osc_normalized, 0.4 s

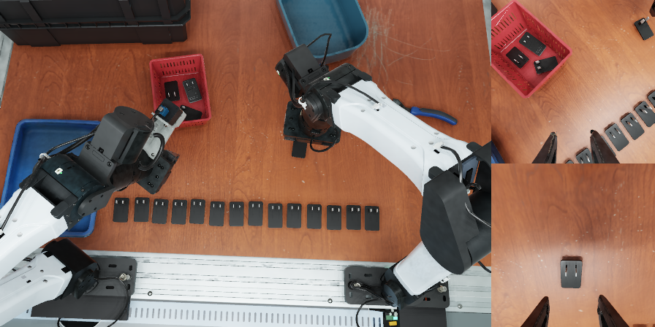R 290 -120 66, 9 0 -100, -12 -99 -1, 46. L 220 143 130, 46 -32 -83, -58 -82 0, 30. Camera 8 4 855, 26 -1 -96, 4 -100 2

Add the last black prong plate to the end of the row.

[0.000, 0.002, -0.003, 0.000, 0.000, 0.000, 0.01, 0.000, 0.000, 0.000, 0.000, 0.000, 0.000, 0.35]
